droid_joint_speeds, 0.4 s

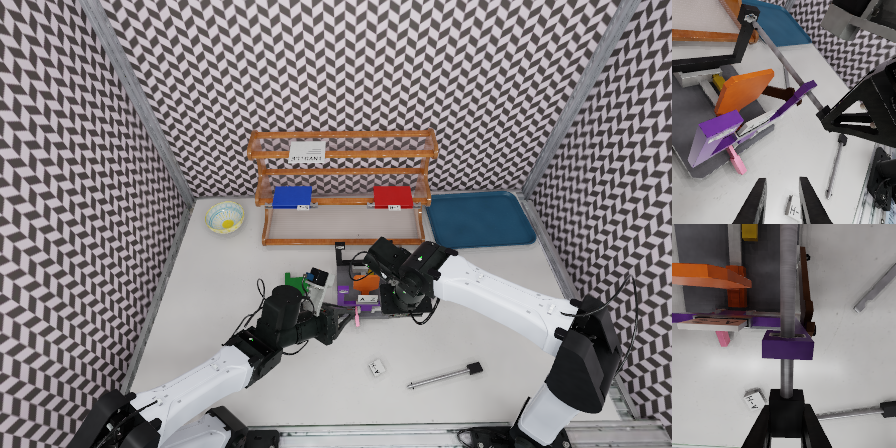R joints 48 98 84 -68 8 45, 250 -66 135, 19 1 -98, 4 -100 -1, 21. L joints -36 64 26 11 21 -24, 242 56 141, 45 -78 -43, -58 -62 52, 25. Camera -104 64 875, 64 1 -77, -1 -100 -2

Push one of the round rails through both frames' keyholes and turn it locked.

[-0.02, 0.03, 0.03, 0.00, 0.00, -0.02, 1.00, 0.00, 0.00, 0.00, 0.00, 0.00, 0.00, 0.74]
